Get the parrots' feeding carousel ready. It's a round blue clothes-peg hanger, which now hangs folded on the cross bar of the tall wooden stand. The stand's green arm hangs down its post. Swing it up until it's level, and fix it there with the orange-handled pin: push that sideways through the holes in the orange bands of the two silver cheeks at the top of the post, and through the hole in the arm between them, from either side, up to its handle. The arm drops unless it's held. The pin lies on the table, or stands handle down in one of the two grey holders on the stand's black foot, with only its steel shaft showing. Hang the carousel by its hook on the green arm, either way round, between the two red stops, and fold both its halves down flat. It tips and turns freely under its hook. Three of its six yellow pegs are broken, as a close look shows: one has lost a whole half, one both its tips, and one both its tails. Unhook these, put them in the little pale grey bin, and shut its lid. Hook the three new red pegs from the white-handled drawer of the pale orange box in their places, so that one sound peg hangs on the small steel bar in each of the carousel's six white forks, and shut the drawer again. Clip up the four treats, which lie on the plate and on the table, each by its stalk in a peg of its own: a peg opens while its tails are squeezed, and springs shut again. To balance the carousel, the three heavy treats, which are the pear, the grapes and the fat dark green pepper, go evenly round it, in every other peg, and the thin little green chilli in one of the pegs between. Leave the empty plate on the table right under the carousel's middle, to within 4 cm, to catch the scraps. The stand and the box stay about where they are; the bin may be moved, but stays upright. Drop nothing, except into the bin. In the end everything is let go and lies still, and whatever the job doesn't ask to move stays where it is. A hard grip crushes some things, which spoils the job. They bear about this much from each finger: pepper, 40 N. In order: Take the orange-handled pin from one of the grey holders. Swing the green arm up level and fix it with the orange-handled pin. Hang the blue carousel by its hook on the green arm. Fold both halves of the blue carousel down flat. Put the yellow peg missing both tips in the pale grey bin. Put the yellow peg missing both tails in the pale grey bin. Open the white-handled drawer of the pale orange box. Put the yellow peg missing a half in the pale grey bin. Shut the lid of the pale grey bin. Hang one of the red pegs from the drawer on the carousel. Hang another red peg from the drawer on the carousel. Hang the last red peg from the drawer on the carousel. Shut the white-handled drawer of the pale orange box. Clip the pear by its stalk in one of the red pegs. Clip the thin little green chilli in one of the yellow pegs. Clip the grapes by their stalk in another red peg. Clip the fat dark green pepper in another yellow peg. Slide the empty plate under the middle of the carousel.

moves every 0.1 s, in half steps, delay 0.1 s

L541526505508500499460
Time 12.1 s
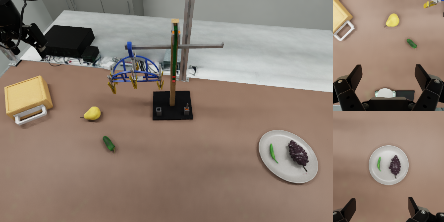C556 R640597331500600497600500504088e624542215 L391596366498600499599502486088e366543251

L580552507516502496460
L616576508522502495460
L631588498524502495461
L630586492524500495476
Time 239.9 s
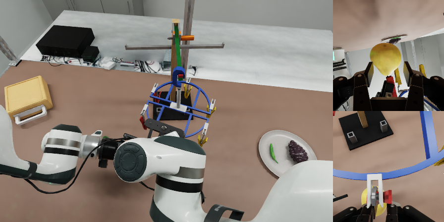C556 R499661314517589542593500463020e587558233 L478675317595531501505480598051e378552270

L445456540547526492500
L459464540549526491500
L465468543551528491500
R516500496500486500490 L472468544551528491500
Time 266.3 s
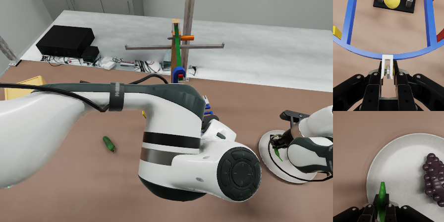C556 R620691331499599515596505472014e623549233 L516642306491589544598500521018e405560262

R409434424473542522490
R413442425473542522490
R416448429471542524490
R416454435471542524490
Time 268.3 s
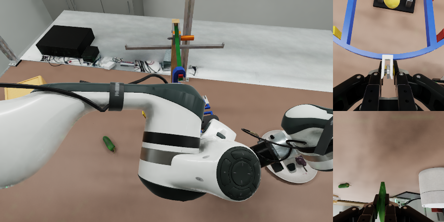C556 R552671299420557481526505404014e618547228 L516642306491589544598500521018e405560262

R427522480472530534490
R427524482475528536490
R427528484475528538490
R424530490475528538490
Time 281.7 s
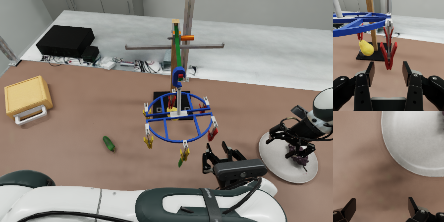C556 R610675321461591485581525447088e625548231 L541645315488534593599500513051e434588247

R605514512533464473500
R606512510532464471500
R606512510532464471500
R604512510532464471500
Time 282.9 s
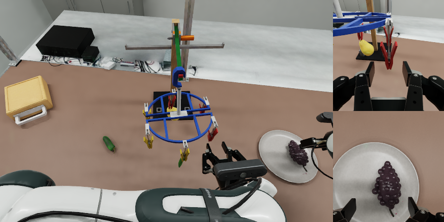C556 R652683327500598521600501495088e628546225 L541645314488534593599500513051e434588247

R506538511
R504524512
R502516514
R502514514
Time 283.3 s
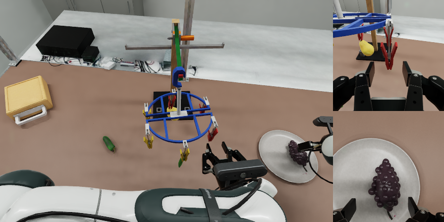C556 R652687326501598520600500496088e629547229 L541645314488534593599500512051e434588247

R502516514
R502514512
R501512508
R501508504
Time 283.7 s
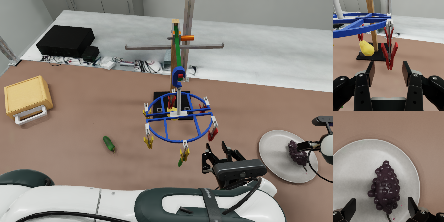C556 R652689327501598520600500497088e629548230 L541645314488534593599500512051e434588247

hold
hold
R498494498
R498494498
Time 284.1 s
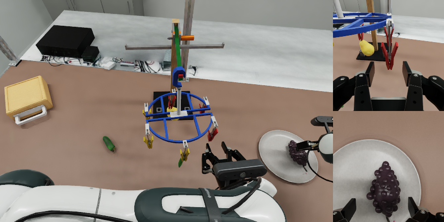C556 R653690328500598520600500497088e630549232 L541645314488534593599500512051e434588247

R499494496
R499494496
R499494496
R499494496
R499494496
R499494496
R500508498 L500494516
R498524498 L500490532
R498538498 L499490549
R498550500 L498490559
R500562500 L496490561
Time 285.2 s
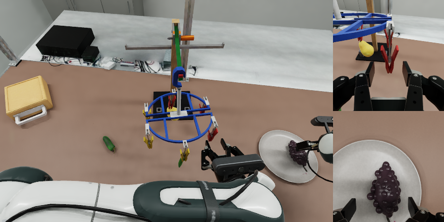C556 R652690328500598521600501497088e630549232 L540645318488535593599499513051e434587249

R500568502 L496492561
R502568502 L500492542503502506500
R503568504 L504490526503504506500
R503564506 L506490511505504505500
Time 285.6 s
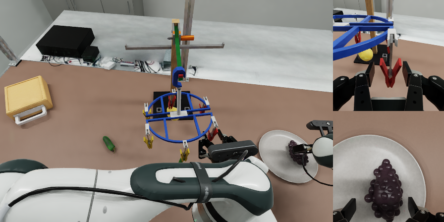C556 R652697327500598521600501497088e631552236 L539645326488536592599498514051e433587252

R503564508 L507490505505504505500
R501550510 L505488505505502505500
R502538512 L505488505505502505500
R502528512 L505488505505502505500
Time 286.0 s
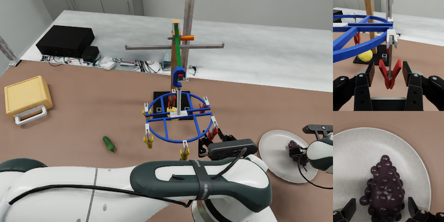C556 R652704327500598520600500497088e632554240 L539645327488537592599498514051e432587252

R502522512 L505488505505502505500
R501520510 L505488505505502505500
R501520510 L505490505505502505500
R501520510 L506490501505502503500
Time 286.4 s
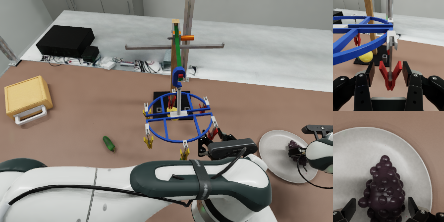C556 R652704327500598520600500497088e633555241 L539645327488536593599499513051e432587252

R501520510 L506494501
R501520510 L506496499
R501520508 L504500501
R501516506
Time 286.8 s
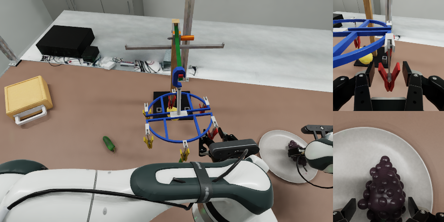C556 R652705328500598520600500497088e633556242 L539643327488535593599500513051e433587251

R501508504 L501502504
L503502504
R500494500 L502502502
R500492498 L502504502
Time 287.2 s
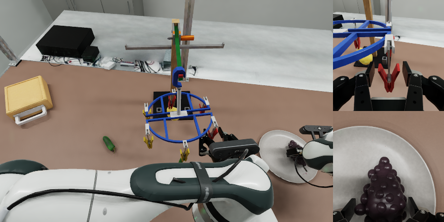C556 R652708329500598520600500497088e633557244 L539643327488534593599500512051e433587251

R499494496 L502504502
R499494496 L502504502
R499494496 L502504500
R499494496
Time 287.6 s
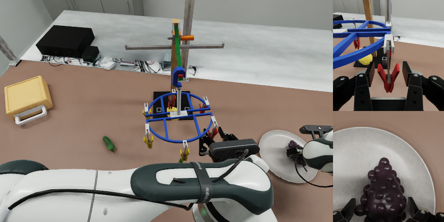C556 R653708329500598520600500497088e633557244 L540643328488534593599500512051e433587251

R499494496
R499494496
R497494496
R497496494
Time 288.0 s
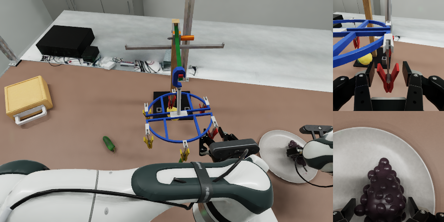C556 R653707329500598521600500497088e633557244 L540644328488534593599500513051e433588251

R497496494
R497498492
R497500492
R497500494
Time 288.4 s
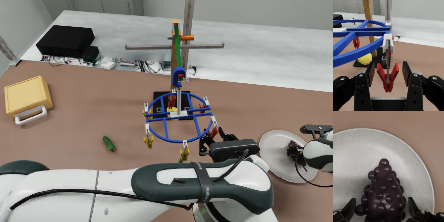C556 R653707329500598521600500497088e633557244 L540644328488534593599500512051e433588251

R499500496
hold
hold
hold
R500500500500498500460 L498500500500500500460
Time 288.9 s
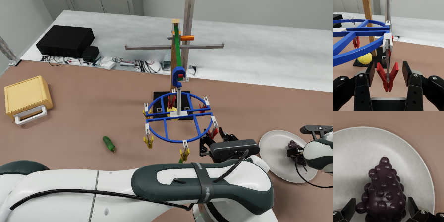C556 R652707328500598521600500497088e633557244 L540644327488534593599500512051e433588251

R500500500500498500460 L498500502500500500460
R500500500500498500460 L498500502500500500460
R500502500500500500460 L498500502500500500467
R500502500500500500460 L498500500500500500482
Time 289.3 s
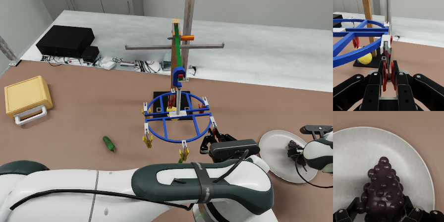C556 R652707328500598521600500498078e633557244 L540644327488534593599500512018e433588251

R500500500500500500460 L498500500500500500482
L498500500500500500482
hold
hold
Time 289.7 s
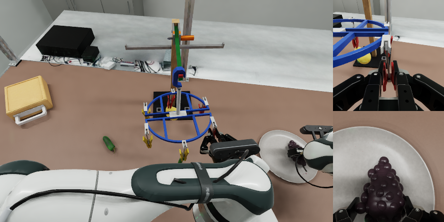C556 R652707328500598521600500498078e633557244 L540644327488534593599500512018e433588251

hold
hold
hold
hold
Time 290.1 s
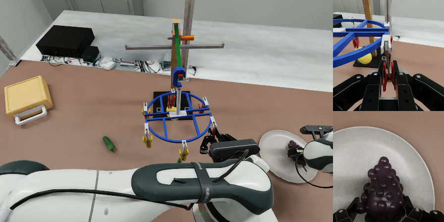C556 R652707328500598521600500498078e633557243 L540644328488534593599500512018e433588251

R496454501
R494408501498502500490
R453394498489510508490
R414396494482518515490
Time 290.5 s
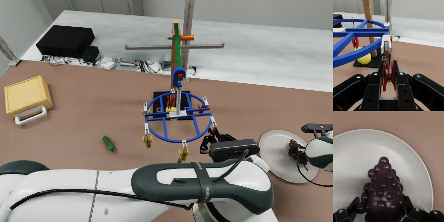C556 R651702328499598519600502498078e632554241 L540644328488534593599500512018e433588251

R382426492474524520490
R368458496470528520490
R373484501469532522490
R380498508467534525490
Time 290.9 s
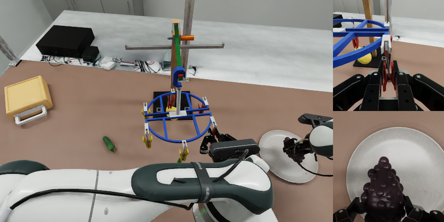C556 R634689325489599507599512488078e627548231 L540644328488534593599500512018e433588251

R389504513467536525490
R397506518465536525490
R402512521465536525490
R404514523463536525490
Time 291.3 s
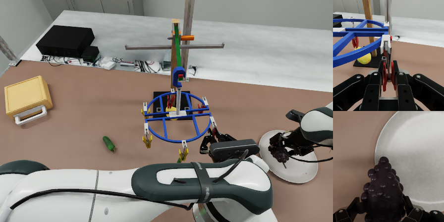C556 R615686322475597493593522470078e625549233 L540644328488534593599500512018e433588251

R408516525463536525490
R410516524463536525490
R414516524463536523490
R416516522463536523490
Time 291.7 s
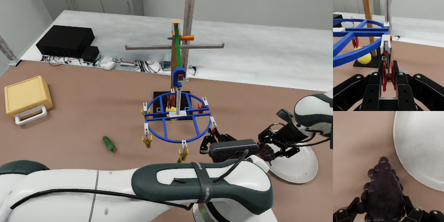C556 R600685322458589482583529452078e625552239 L540644328488534593599500512018e433588251

R420516521461536524490
R422516521461536524490
R426516520461534524490
R430516522461534524490
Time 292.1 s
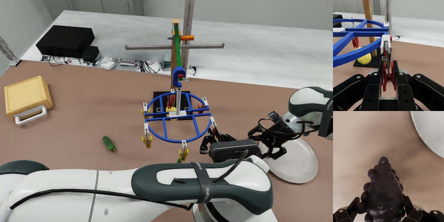C556 R587684322443578475570530435078e625556244 L540644327488534593599500512018e433588251

R432516519461534524490
R434518519459536524490
R434518519459534524490
R436518517457534524490
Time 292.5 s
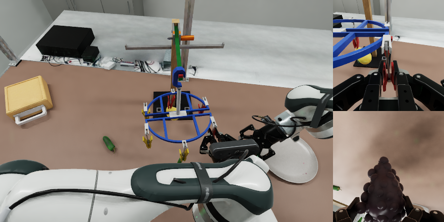C556 R575682322428564472555527421078e626561249 L540643327488534593599500512018e433588251

R438518517457534526490
R438518517457534526490
R440518516457532524490
R441520514457532524490
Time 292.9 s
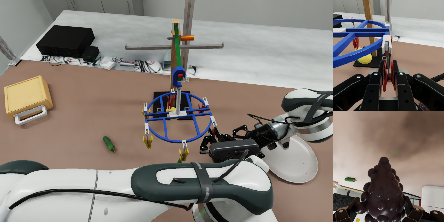C556 R564681322415547475538519409078e628565254 L540643327488534593599500512018e433588251

R437518513457532524490
R435520511457532526490
R425522510459528522490
R416524509462522517490
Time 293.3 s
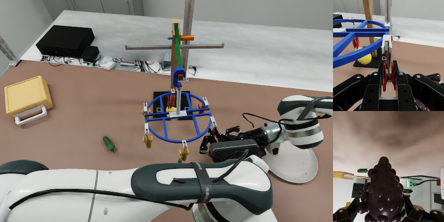C556 R553680323406530482521508403078e629569257 L540643327488534593599500512018e433588251

R415524512471514510490
R413526516480508503490
R442532518485506496490
R466534521489504493490
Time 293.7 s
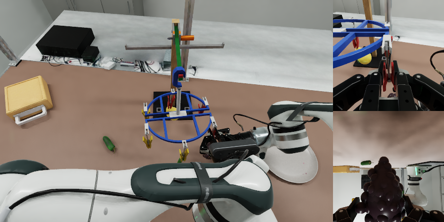C556 R541678323403519486515500401078e628572260 L540643327488534593599500512018e433588251

R486536518489504493490
R498538518489504493490
R502538516489504493490
R502540516489504493490
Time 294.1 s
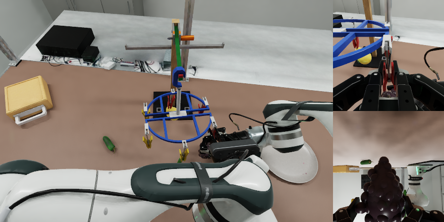C556 R538678324403520486515500401078e627573260 L540643327488534593599500512018e433588251

R500534512491502495490
R499526508494500497490
R498516502
R498506500
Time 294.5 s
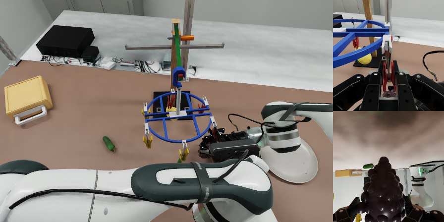C556 R538682326403520487512495401078e627575262 L540643327488534593599500512018e433588251

hold
R503496495
R505496493
R507498491
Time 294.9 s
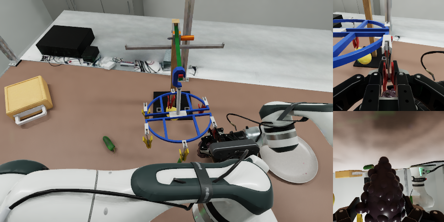C556 R537683327403520487513495401078e626577263 L540643327488534593599500512018e433588251

R505496491
R503496494
R503494494
R503494494
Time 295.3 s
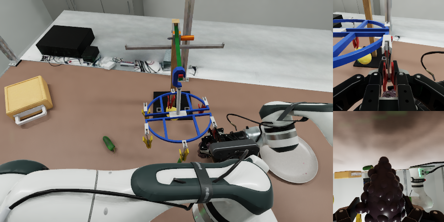C556 R538683326403521486513495401078e626577263 L540643327488534593599500512018e433588251

R501494494
R501496494
R501500494
R501500494
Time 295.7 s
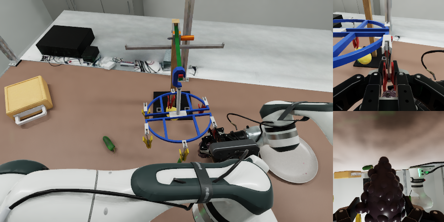C556 R538683326403521486514495401078e626576263 L540643327488534593599500512018e433588251

hold
hold
hold
hold
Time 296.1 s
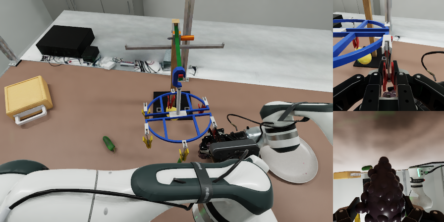C556 R538683325403522485514494401078e626575262 L540643327488534593599500512018e433588251

hold
R502492502
R502486502
R504480501
R506476499
R506480499
R506486497
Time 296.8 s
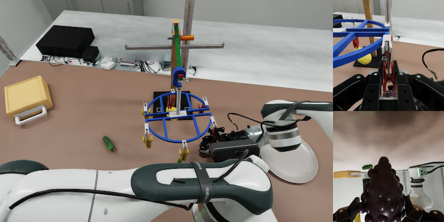C556 R538681326404522486514495401078e626574261 L540643327488534593599500512018e433588251

R504490497
R502494498
R502494500
R502494500
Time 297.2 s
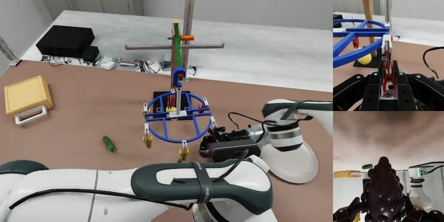C556 R539680326404523486514495401078e626573261 L540643327488534593599500512018e433588251

R502492500
R500494500
R500494500
R498496500
R496496501
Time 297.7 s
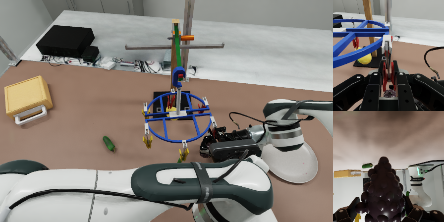C556 R539679326403521486514495401078e627573261 L540643327488534593599500512018e433588251

R496496501
R496496501
R498496500
R498490502
R500484502
R500478502
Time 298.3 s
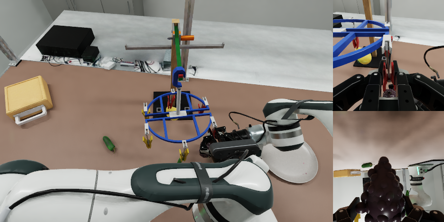C556 R539678326403521485514495401078e626573260 L540643327488534593599500512018e433588251

R500474500
R502474498
R502474498
R502482498
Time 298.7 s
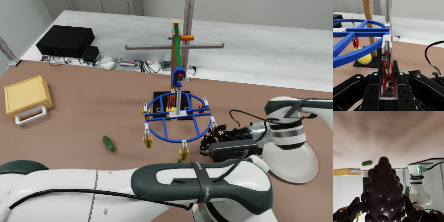C556 R539675326403521485514495401078e626571259 L540643327488534593599500512018e433588251

R502490500
R500496500
hold
hold
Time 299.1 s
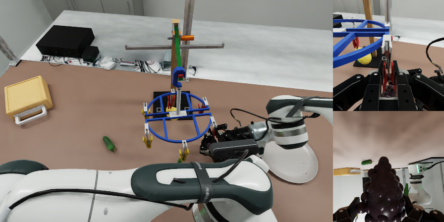C556 R539673325404522485514495401078e626569258 L540643327488534593599500512018e433588251

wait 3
L500500500500500500533
L500500500500500500533
L500500500500500500533
L498500502500500500522
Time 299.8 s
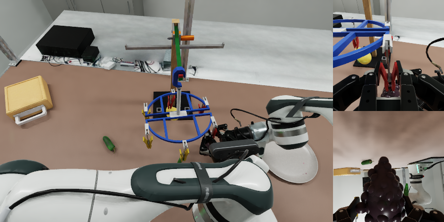C556 R539673325403522485514495401078e626569258 L540644327489534593599500512035e433588251

L498500502500500500510
hold
hold
hold
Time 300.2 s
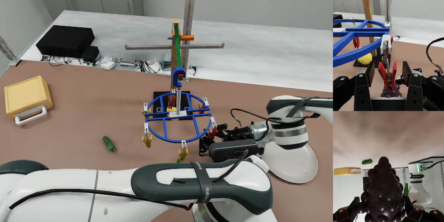C556 R539673325403521486513495401078e626569258 L540644327488534593599500512051e433588251

hold
hold
hold
hold
